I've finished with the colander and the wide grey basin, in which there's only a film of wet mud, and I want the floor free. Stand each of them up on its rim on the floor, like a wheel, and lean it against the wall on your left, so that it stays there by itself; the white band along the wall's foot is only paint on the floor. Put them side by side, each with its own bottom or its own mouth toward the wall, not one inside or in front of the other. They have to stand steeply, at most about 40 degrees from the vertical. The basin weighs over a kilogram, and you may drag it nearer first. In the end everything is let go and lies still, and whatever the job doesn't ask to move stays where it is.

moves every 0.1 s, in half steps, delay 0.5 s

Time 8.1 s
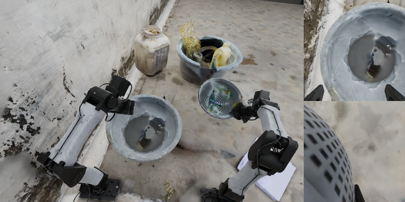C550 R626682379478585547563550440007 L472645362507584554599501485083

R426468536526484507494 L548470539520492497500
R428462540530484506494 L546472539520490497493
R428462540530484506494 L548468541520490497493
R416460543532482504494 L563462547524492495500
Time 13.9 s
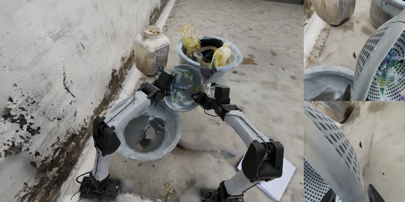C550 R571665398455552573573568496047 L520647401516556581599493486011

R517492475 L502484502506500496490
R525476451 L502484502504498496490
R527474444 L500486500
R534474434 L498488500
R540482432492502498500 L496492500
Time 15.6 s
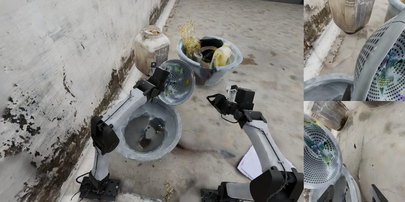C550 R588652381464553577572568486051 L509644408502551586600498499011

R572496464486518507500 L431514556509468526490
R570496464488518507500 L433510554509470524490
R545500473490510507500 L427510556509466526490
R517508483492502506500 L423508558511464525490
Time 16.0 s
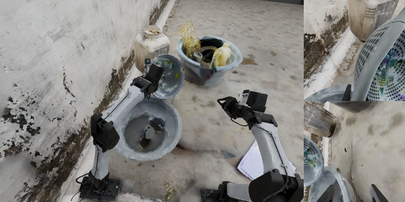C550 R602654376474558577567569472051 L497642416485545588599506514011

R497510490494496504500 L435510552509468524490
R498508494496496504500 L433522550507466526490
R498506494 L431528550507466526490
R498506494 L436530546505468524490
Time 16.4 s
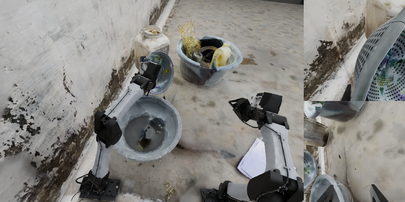C550 R615652371482560578561568461051 L487642424468538587595515529011

R500506496 L434548544503468524490
R502504498 L436558542501468524490
L444560535501472522490
L452576531497476522490
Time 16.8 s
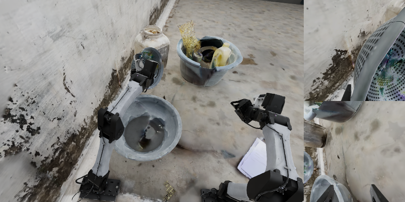C550 R616652370482562577560568459051 L476642432451529582587521544011

L459584524495480520490
L465586520493482518490
L477574517493486514490
L481568515493488512490
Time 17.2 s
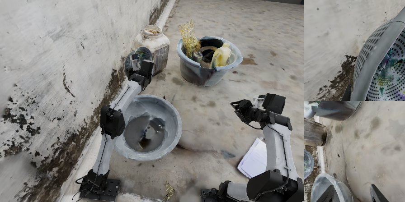C550 R616653369481562576560569459051 L467646439437521575577527557011

L483564511493490510490
L482564509493490510490
L480566507491492511490
L482568509489492511490
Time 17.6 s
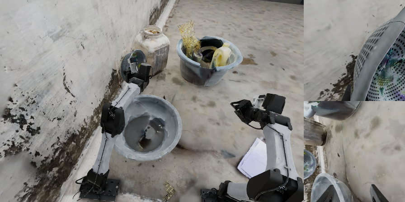C550 R616653370480562576560569459051 L461654442430515569570532564011

L484566507489492511490
L486562507488494509490
L486562507488494509490
L486560507488494509490
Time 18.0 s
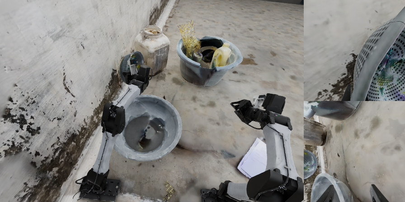C550 R616653370480562576560569459051 L459657443427513567567533567011

L488558505488494507490
L490556505488494507490
L492552502488496507490
L492550502488496507490
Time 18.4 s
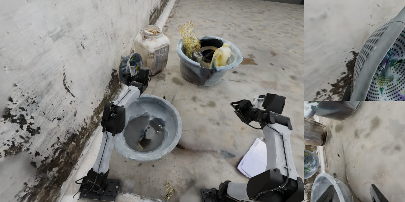C550 R616653370480562576560569459051 L457660444425511566565535568011

L492548502488496507490
L494544502488498505490
L496534500490498505490
L498518498494500502490
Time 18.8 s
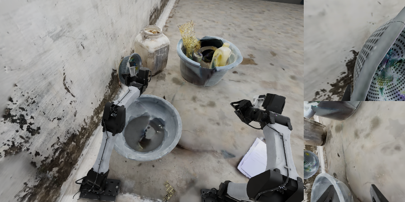C550 R616653370480562576560569459051 L457661444425511565564535568011

hold
L500494498
L500490498
L500488500
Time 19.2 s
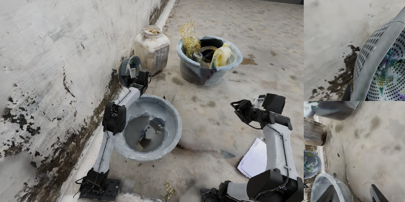C550 R616653370480562576560569459051 L456666445424512563562539568011

L500490500
L500490500
L500490500
L500490500
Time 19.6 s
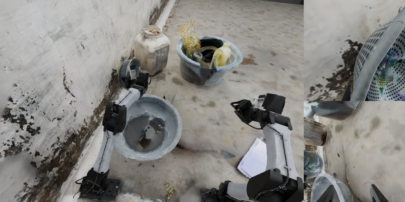C550 R616653370480562576560569459051 L456669445423512563562541567011

L500490500
L500490500
L500490500
L500490500
L500490500
L492508504502496500490
L483526511502492500490
L483528511502492502490
L481548511500492502490
L485566511498494502490
L493566510496496502490
L494566508494498502490
L496566506494498502490
L496560504
L494562504
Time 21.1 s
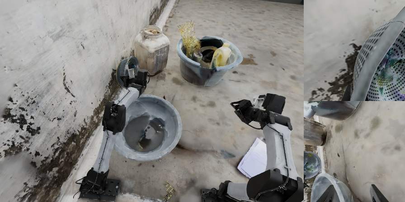C550 R616653370480562576560569459051 L453668446422511561560539570011

L492566504494498500490
L490564505494498500490
L488562507492500496490
L486560507492500494490
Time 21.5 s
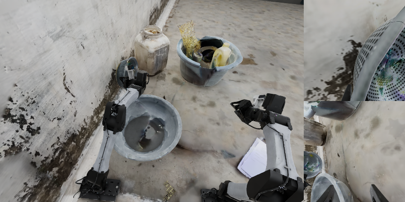C550 R616653370480562576560569459051 L452670446421511560559539571011

L486558509492500492490
L488556509490502495490
L488552509492502496490
L488554509492500496490
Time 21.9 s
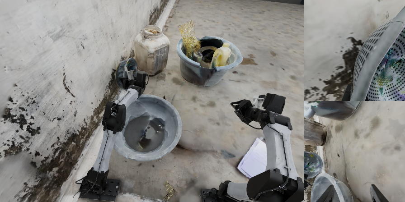C550 R616653370480562576560569459051 L451672447421511560559539571011

L490552509492500498490
L490552507490500499490
L488552507490500499490
L490548507490500501490
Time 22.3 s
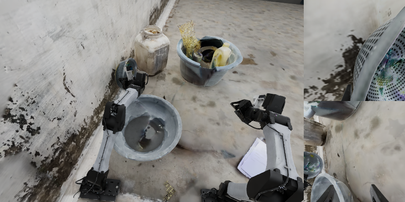C550 R616653370480562576560569459051 L450673447421513560560537571011

L490538505492500500490
L490522503494500502490
L492510500
L492510500
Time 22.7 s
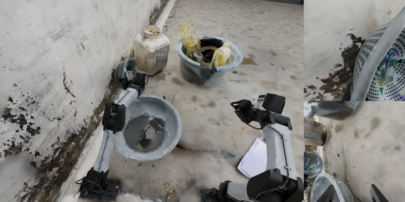C550 R616653370480562576560569459051 L450674447421514560560536571011

L492510500
L492510500
L492510500
L494508500
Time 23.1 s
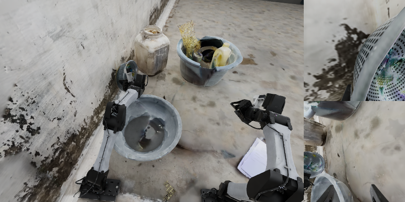C550 R616653370480562576560569459051 L450678447421516560561537570011

L494508500
L492508500
L494508500
L494508500
L494508500
L494508500
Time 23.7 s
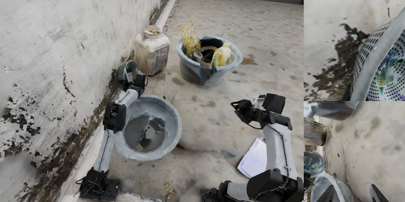C550 R616653370480562576560569459051 L450678447421515560561537570011

L494508500
L494508500496500500538
L494508500496500500538
L498508498496500500527
L524504497
L540500496498508500500
L542498498500508500500
L549488483
L550474469
L553464453
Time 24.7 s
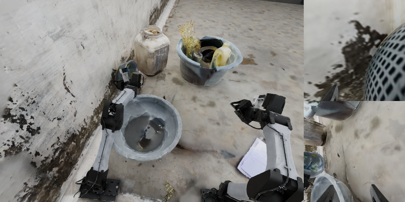C550 R616653370480562576560569459051 L442680448419516556557538572047

L555448441504494498500
L524440423505498490500
L491430408507500480500
L467426410511500473500
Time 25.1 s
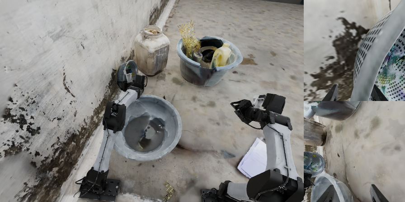C550 R616653370480562576560569459051 L450681447422517560561540568047

L459430416510504467506
L461458420506510464506
L462476424502510464500
L462472428504512462500
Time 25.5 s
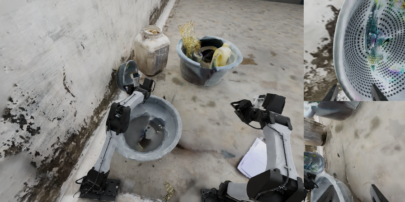C550 R616653370480562576560569459051 L461684439424521562564544563047

L466466430508512458500
L470468432508512462500
L474466433508512460506
L478470431508514458506
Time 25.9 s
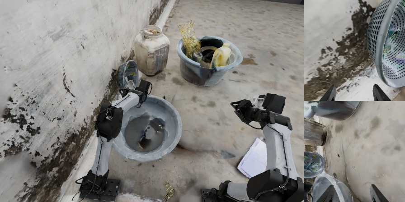C550 R616653370480562576560569459051 L456679424430532564571537560052

L480476437506512462500
L480478435506512460500
L484480433504514460500
L484486435502512464500
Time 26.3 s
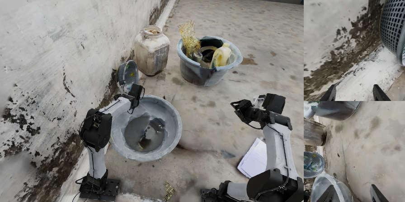C550 R616653370480562576560569459051 L451680411440546566580527554053

L486486431502514462505
L490488426500516460505
L490492432500514466500
L494492430498516464500
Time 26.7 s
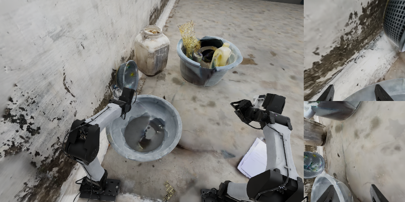C550 R616653370480562576560569459051 L448679399454557568587513548057

L496496426498518462500
L496498432496516468500
L498496428498518468505
L502496432498520468505
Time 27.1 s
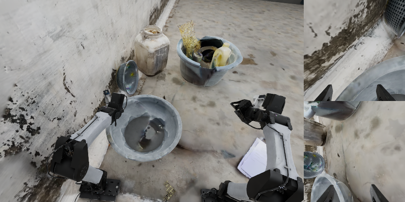C550 R616653370480562576560569459051 L445680387469565569591498542062

L498500430496520468500
L503494454499516478500
L510494461501516482500
L510496465501516484500
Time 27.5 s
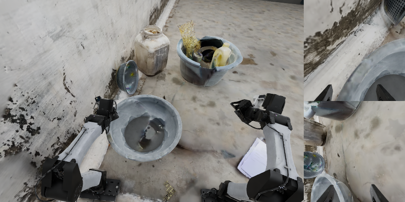C550 R616653370480562576560569459051 L443680376485571569591484537063

L504496462501514484500
L500490468503510488500
L505488474503510490500
L505490476503510490500
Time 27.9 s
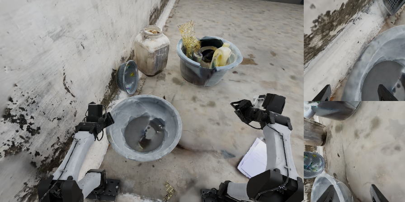C550 R616653370480562576560569459051 L441681367499574567590472533066

L501490478504508492500
L499490478506508492500
L501490480506508492500
L501488486506506494500
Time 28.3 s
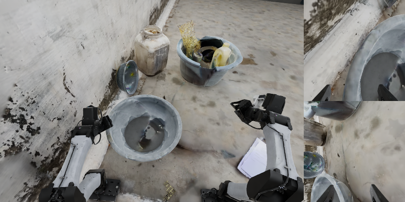C550 R616653370480562576560569459051 L441682362507575565589466530066

L504488492506506498500
L504486496506504500500
L502486498508502500500
L500486498508502500500
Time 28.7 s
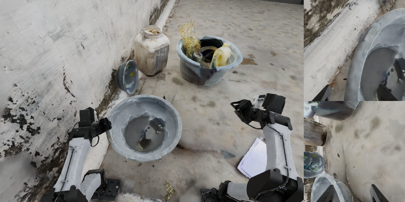C550 R616653370480562576560569459051 L441683358512576564588462528066

L500484498508502500500
L498486500508502502500
L498492500
hold
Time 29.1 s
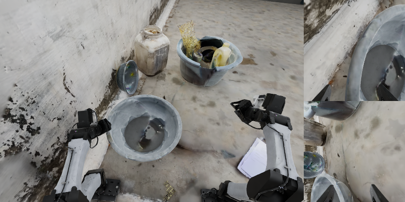C550 R616653370480562576560569459051 L441683357515576563588460527066

hold
hold
hold
hold
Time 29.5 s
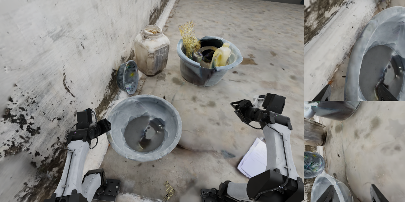C550 R616653370480562576560569459051 L442681357516574565588460525066

L506518504
L512536505
L516550507
L517550511
L515546515504494502500
L513544517504494502500
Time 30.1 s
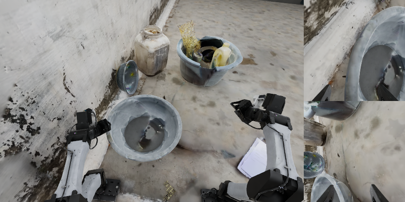C550 R616653370480562576560569459051 L441682357516574566588460524066

L505526518504492502460
L497508518506492502460
L493496516506494502460
L490500509502494504473
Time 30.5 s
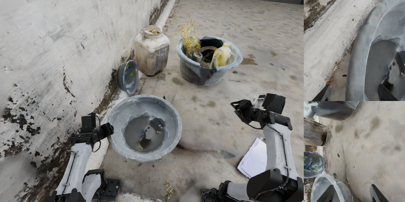C550 R616653370480562576560569459051 L445691356518575564588459523066

L494500506500498504476
L494502504500498506476
L492502504500498506476
L481464511499502518490
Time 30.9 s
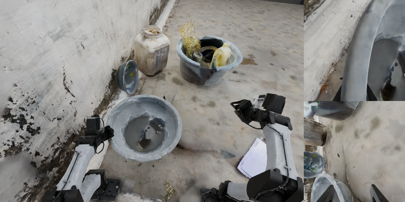C550 R616653370480562576560569459051 L447695357518574565588458523026

L471428518496504530490
L463388524496508542490
L455372521495508550490
L457366516495510554490
L459364516495508556490
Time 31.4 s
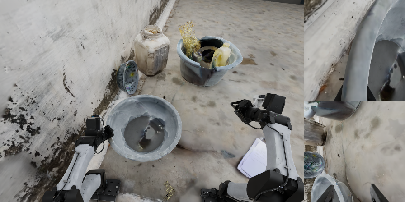C550 R616653370480562576560569459051 L447695357518574565587458524025

L465362518497510560490
L465362516499508562490
L469366514502508564490
L471370512502508564490
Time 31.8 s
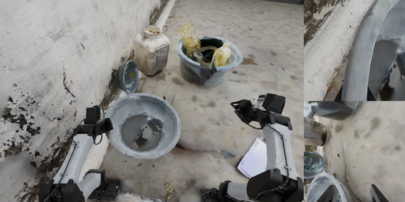C550 R616653370480562576560569459051 L445683362511579561594472519025

L474376507504508566490
L474380505506506568490
L474386501508506568490
L468390498510504572490
